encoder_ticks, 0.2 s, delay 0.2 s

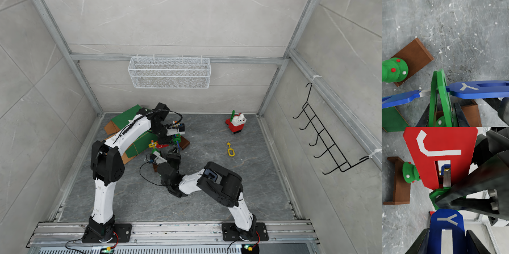R joints 62 118 57 54 73 -80, 348 9 143, 98 -18 -4, 3 -6 100, 43. L joints -27 123 116 -69 19 52, 395 40 141, 5 -40 -91, -99 -15 1, 25. Camera -124 -42 876, 65 -2 -76, -1 -100 2
2753,3394,2699,2665,2873,1137,43,1739,3446,3370,1264,2268,2637,25

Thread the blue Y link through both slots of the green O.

2759,3402,2680,2748,2882,1045,0,1739,3446,3370,1264,2269,2637,13
